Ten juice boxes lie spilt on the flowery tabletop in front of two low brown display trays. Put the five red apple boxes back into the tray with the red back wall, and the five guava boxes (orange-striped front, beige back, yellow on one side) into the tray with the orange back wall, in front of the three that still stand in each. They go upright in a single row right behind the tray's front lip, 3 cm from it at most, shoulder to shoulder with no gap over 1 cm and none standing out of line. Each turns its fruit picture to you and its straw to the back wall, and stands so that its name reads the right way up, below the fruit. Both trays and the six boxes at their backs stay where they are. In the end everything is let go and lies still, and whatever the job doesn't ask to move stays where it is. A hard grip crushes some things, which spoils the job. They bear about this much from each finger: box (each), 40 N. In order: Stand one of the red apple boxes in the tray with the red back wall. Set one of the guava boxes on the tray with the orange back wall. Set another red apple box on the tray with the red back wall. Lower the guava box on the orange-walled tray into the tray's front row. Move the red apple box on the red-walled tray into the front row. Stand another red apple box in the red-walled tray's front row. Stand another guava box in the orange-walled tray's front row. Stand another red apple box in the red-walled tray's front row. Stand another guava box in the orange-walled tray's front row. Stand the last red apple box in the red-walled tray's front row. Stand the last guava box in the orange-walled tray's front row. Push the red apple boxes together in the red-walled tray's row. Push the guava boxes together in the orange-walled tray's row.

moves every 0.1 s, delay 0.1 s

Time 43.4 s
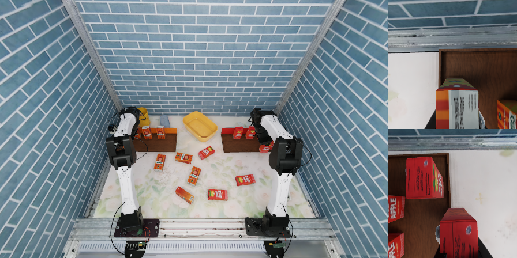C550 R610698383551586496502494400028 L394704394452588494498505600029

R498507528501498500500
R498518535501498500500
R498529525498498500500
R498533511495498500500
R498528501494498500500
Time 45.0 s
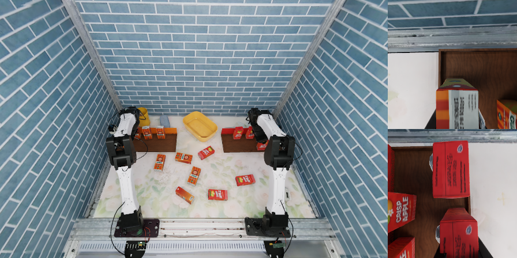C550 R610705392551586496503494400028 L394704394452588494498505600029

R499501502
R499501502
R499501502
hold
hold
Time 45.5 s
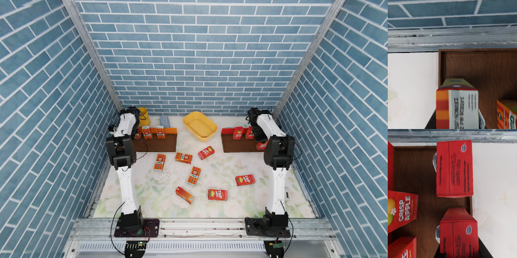C550 R610705392551586497504494400028 L394704394452588494498505600029

hold
hold
R500501500500500501523 L500500500500500500522
R500501500500500501523 L500500500500500500522
R499501499500500501514 L500500499500500500514
R500501498
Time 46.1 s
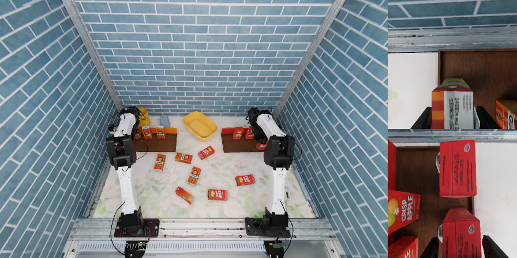C550 R610705393551586498504495400049 L394704394452588495498505600049

R500501497
R500501497 L500501498
R499500495 L501500496
R499499493497500501500 L501499494497500500500
R497496491496501500500 L504495491496500500500
R496491490496501500500 L506489488495499499500
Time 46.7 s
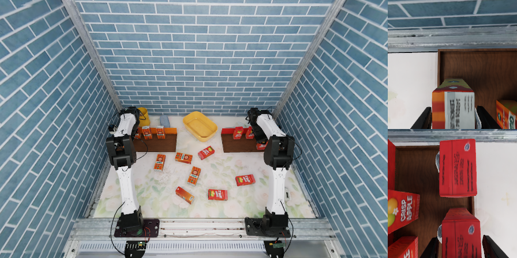C550 R610705393551586498504495400049 L393704394452588495498505600050

R493484490496500500500 L510479489494501499500
R491480490495500500500 L513471490494502499500
R488473495496495501500 L519466501495511498500
R485470500497491501500 L525466509496519496500
R481475498493482502500 L534480494488533490500
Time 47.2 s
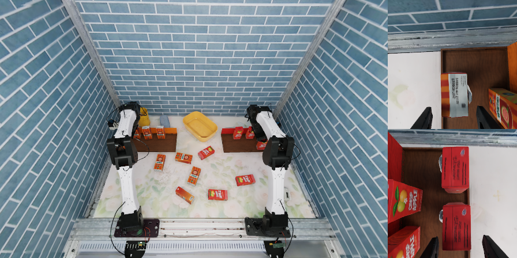C550 R607698392551586498507494400049 L397693395451587497503505600050

R478480495490474502500 L542494476480543484500
R478491482483465503500 L547505461476550480500
R478493472480459504500 L548496464482553477500
R479490469481456505500 L548491470487555476507
R479488473484454506500 L548492472490557476507
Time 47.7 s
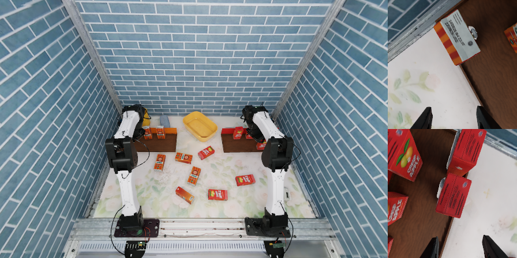C550 R600696386549587498542474413049 L411694384466594493552525581051

R479492476484452506511 L549497472491558477505
R479497476483451506511 L549500470491559476500
R479500476483451506514 L549499471493559476500
R478500476484451506509 L548497471495559475500
R478499476485451506510 L548497470498559475500
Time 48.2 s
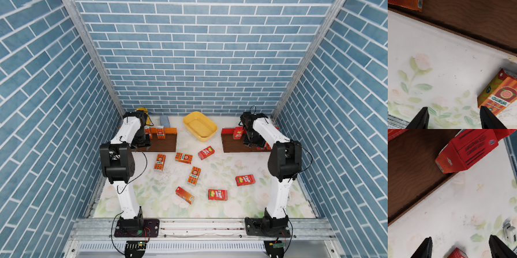C550 R593697374543590500582460459066 L427696370486599492596516525057

R478498476486450506506 L549496469499559474500
R478499475486450506500 L550497468502559473500
R478500474486450506500 L551497468503559472500
R478501475486450506500 L551497468505558471500
R478502474486450506500 L551496469506558470500
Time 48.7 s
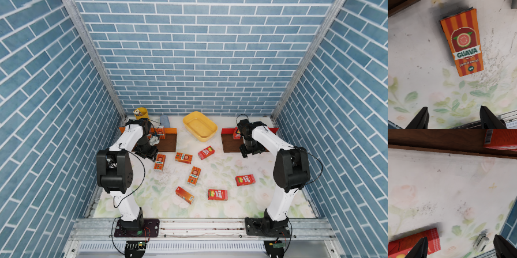C550 R587699362537593503590463523073 L442697356505599487590489457057

R478502474486449506500 L551496468508557469500
R478502473486449506500 L552496467510556468500
R478502472486449506500 L553496465511555466500
R478503472486449506500 L553495466513555465500
R478504471487449506500 L554494466515554463500
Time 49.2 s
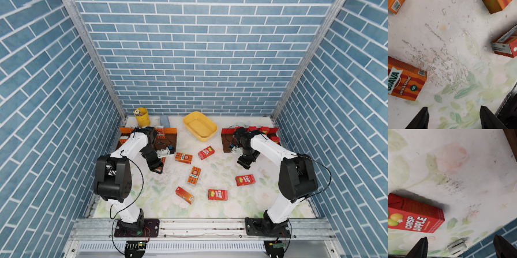C550 R580702352531595504559477577073 L457699341524595480536472411057

R478504471487450506500 L554494466516552462500
R478505472489453506500 L553494466516549461500
R478505474490456507500 L552495467516546462500
R481507478492464506500 L547498469514538466500
R484508481494470506500 L542500470511530470500
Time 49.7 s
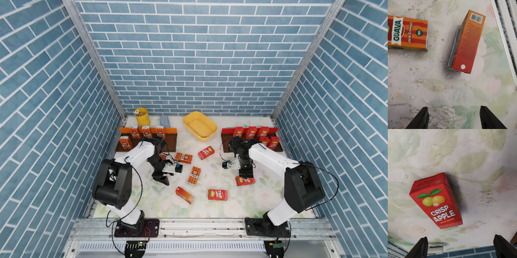C550 R573705342525597505506494600073 L472702327540587470468483407057

R490510485495481505500 L531501477506519477500
R495511487496488504500 L523501482502511483500
R497507492498494504500 L517497490501505487500
R496503495499497504500 L514494493500502489500
R495500497500498504500 L511492494499500490500
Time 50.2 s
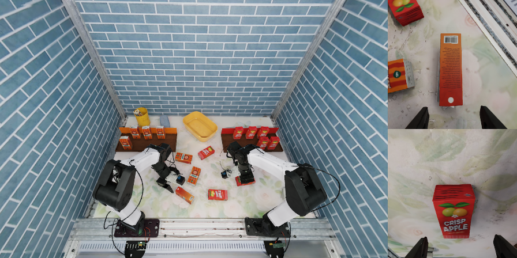C550 R571709338523597504485500599073 L479706320545582466446495416057

R495498497500499504500 L510491494498500490500
R496498496499500503500 L510491493497500491500
R496498495499500503500 L510490493497500491500
R497498495 L509491493497499492500
R498498496 L507492495498499494500
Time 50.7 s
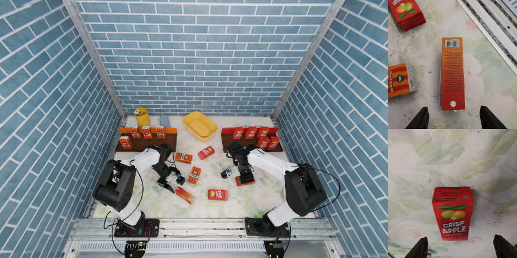C550 R570709338522598504484499599073 L480706320548580465445497416057

R500499497 L505494496499499496500
R501501497 L503496498
R501501497 L501498499
R501501498
hold
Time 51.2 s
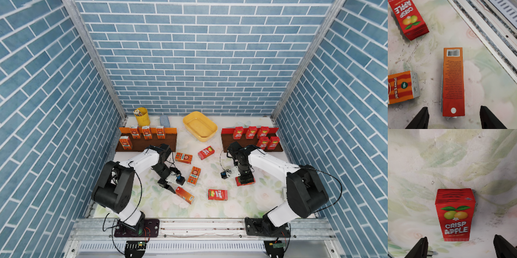C550 R569709337520598504484499599073 L482704319553578465446499416057

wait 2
R500504504502499501500 L503505504501499500500
R499508507504499502500 L507509508504498499500
R500516507504499502500 L511518506503498499500
R501521508504499502500 L512525502
R503525506503499501500 L511529498501499500500
R503528505501500500500 L510531496499499500500
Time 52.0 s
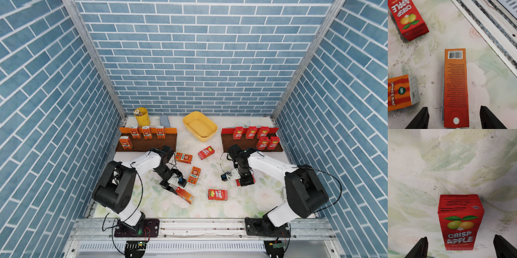C550 R570713336520598504483499599073 L484707318553578467446501416057

R504525505 L508526498
R504520505 L506521500499499500500
R503513506501501500500 L505514503
R502509506 L504510503
R501506507 L503507502
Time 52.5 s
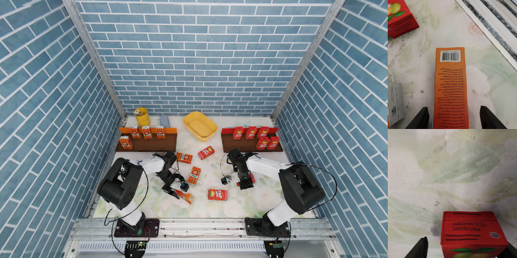C550 R571721335520598503482500598073 L486715315552578465445499416057

R502505506 L502506501
R502504505501501500495 L501506501499499500495
R502504505501501500495 L501505501499499500495
R503504505501501500491 L501505501499499500491
R502504504500500500491 L500504501499499500491
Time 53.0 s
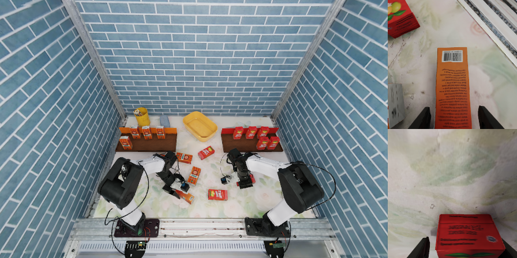C550 R571721336520598504482500598068 L486716316552578465445499416052

R502502502500500500491 L500503501499499500491
R501501501500500500491 L500502501500500500491
R500500500500500500491 L500501501500500500491
R500500500500500500491 L500500500500500500491
R500500499500500500491 L500500500500500500491
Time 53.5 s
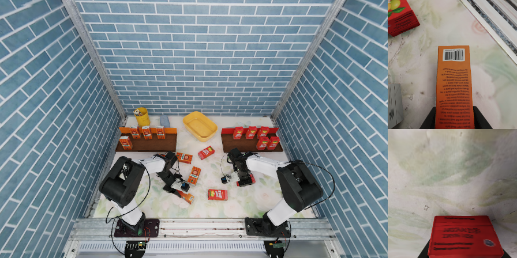C550 R571722336520598504483499598051 L486717316552578465446498416035

R500500500500500500491 L500500500500500500491
R501500499500500500491 L500500500500500500491
R501500499500500499491 L500500501500500500491
R501500498500500499495 L500500501500500500491
R501500498499500500495 L500500500500500500495
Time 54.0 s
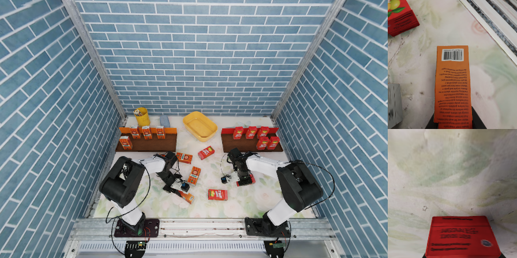C550 R571722337520598504483499598045 L486717316552578465446498416028

R500500498499500500495 L500500500500500500495
R500500498499500500506 L500500500500500500495
L500500500500500500506
hold
hold
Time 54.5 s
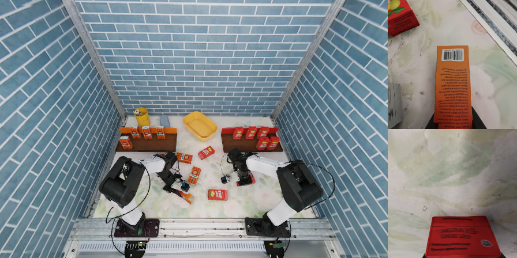C550 R571722337520598504483499598046 L486717316552578465446498416028

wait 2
R502497495498500499500 L499498498499500501500
R504495492496500498500 L497496495497500502500
R502489497499502499500 L495488490495500503500
R499482503502504501500 L492480485492500504500
R499470520514515508500 L490462486492500506500
R498459539525524515500 L490446492495500506500
R503457550534534523500 L471443517506498518500
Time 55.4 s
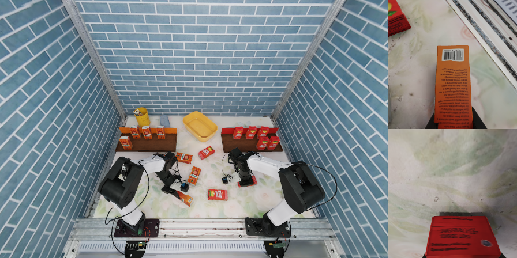C550 R573719335519598503489499599046 L485713313550577459446491416028

R505462555537539527500 L449449534513496530500
R506468555537541531500 L430463544515492541500
R506470554537540533500 L420473546514490545500
R506465559540539536500 L417479544512489547500
R507457564544538537500 L417482545511488547500
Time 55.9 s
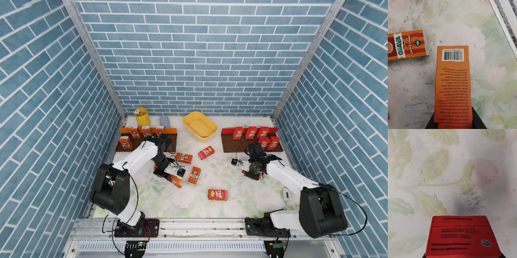C550 R580710347502594534541468585046 L470696331525595480456493411028

R509450567547536538500 L417484546511487548500
R511443568549534538500 L417484547512487548500
R513439566550530538500 L416482549513487548500
R515433565552528537500 L416480551514487548500
R516430561552524535500 L417480552514487548500
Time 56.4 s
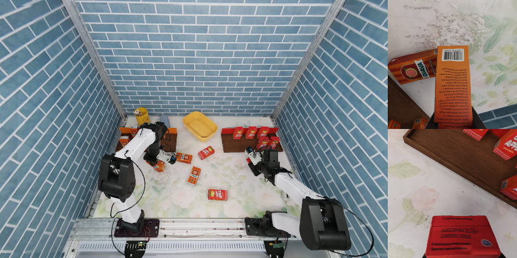C550 R588706360495573569586468540046 L445694351478597494476488404028

R516427558552521532500 L418480553514488549500
R516437552547517528500 L423486551513489546500
R516444547544514524500 L428491550511490543500
R512459545536510518500 L442497547509493534500
R508469545529506513500 L455501547508495527500
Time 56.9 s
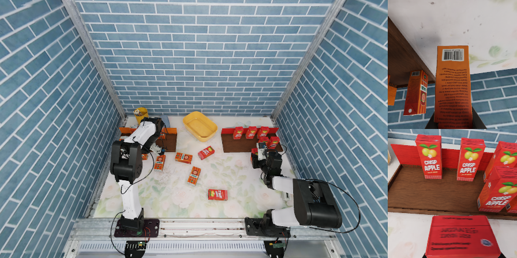C550 R594705372499546589599490506046 L421698370437578496495490401028

R504468542525503508500 L470497538507498520500
R503464539522502504500 L480492530506499515500
R502466528518501502500 L485485518505500512500
R501466520516501501500 L486481510505500511500
R501466517515501501500 L486481505504500510500
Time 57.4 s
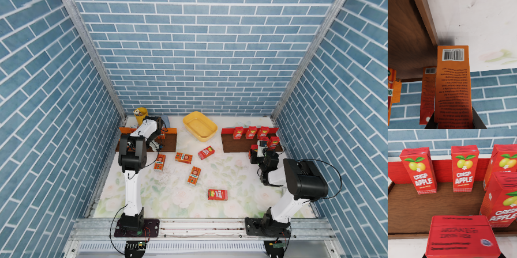C550 R595708381500538593600497501046 L415704381429570496499493400029

R501465516515501501500 L487481504503500510500
R501465516515501501500 L487482504503500510500
R501465516515500500500 L487481504503500510500
R501467515515500500500 L487482504503500509500
R501470513513500500500 L490485503502500507500
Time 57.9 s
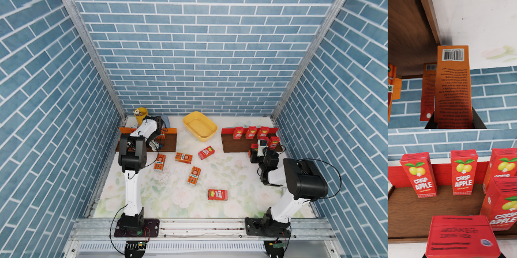C550 R595706382500535594600498501046 L414702382427568497499495400029

R500477509510500500500 L493489501501500506500
R500483505507500499500 L496493500500501504500
R500488503505500499500 L499496499
R500493501503500499500 L500498499
R501496501
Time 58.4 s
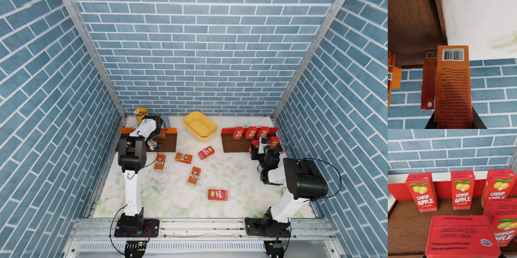C550 R596700385500526596600498500046 L411699383422563498500497400029

R501498500
hold
hold
hold
hold
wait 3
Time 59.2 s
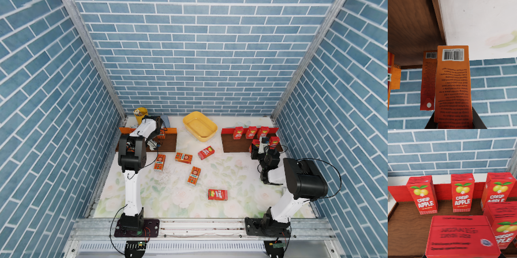C550 R596700385500525597600498500046 L411700383422563498499496400029

L501498500
L501499501
L501499501
hold
hold
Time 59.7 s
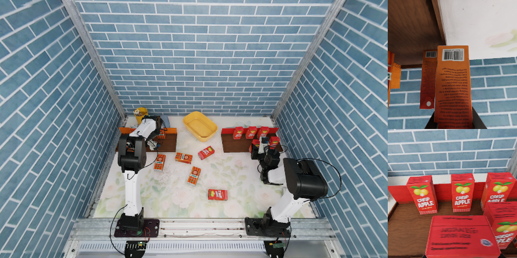C550 R596700385500525597600498500046 L411699382422563498499496400029

R500499503501500500500 L499501501
R500498506503499499500 L498501502499499499500
R500501513503499499500 L497502509
R500505519503499499500 L496502515
R499507526503499499500 L496509527501499499500
